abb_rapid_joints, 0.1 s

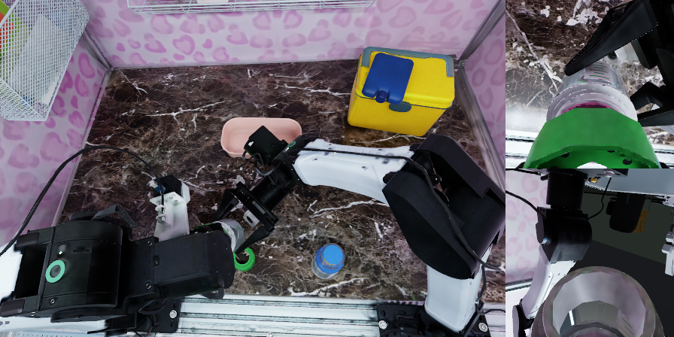R joints 47 116 75 -35 -80 95, 139 90 151, -69 70 -17, -68 -72 -15, 66. L joints -80 64 69 -79 -22 -91, 99 110 226, 40 -18 -90, 19 -94 27, 68. Camera -4 -8 699, 46 9 -88, 4 -100 -8
T_ROB_R: MoveAbsJ [47.3,115.8,74.7,-34.9,-79.7,94.7], vmax, fine, tool0;
T_ROB_R: g_MoveTo 65.5;
T_ROB_L: MoveAbsJ [-80.0,64.4,69.1,-78.7,-21.7,-90.7], vmax, fine, tool0;
T_ROB_L: g_MoveTo 67.6;

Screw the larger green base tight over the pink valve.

T_ROB_R: g_MoveTo 24.3;
T_ROB_L: MoveAbsJ [-80.1,64.5,68.5,-78.1,-21.8,-91.2], vmax, fine, tool0;
T_ROB_L: g_MoveTo 27.1;
